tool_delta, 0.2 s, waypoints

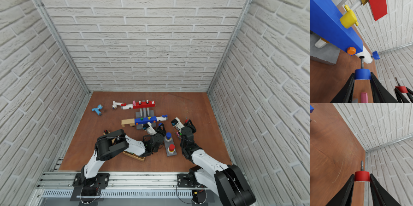R 219 745 451, 28 25 92, 51 -85 8, 32. L 42 811 461, 28 21 94, 52 -86 4, 31. Camera 889, 0 77 64, 100 0 0

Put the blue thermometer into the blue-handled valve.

R500500500500500500468 L504500507501499500469
